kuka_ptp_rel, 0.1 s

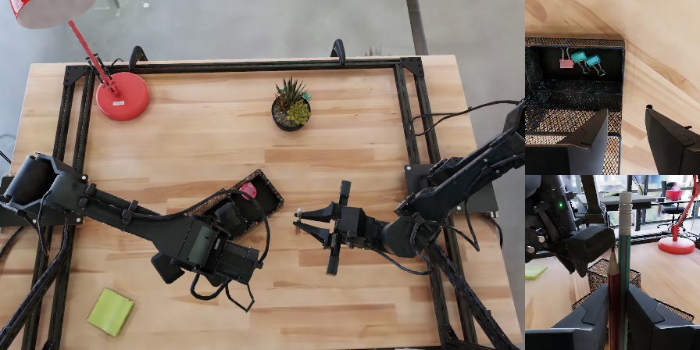R joints 38 82 26 44 52 11, -99 -105 191, 25 96 -13, 97 -26 -3, 11. L joints -22 123 107 -81 -8 33, -119 94 108, 18 7 -98, -56 82 -5, 24. Camera -223 -24 869, 31 -2 -95, -3 -100 1

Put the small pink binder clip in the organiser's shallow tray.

R: PTP_REL {A1 -2.54, A2 4.00, A3 6.18, A4 -2.49, A5 1.06, A6 0.37}
R: GRIP(0.0)
L: PTP_REL {A1 -1.77, A2 -4.96, A3 -4.16, A4 -0.10, A5 -0.06, A6 -1.72}
L: GRIP(25.5)
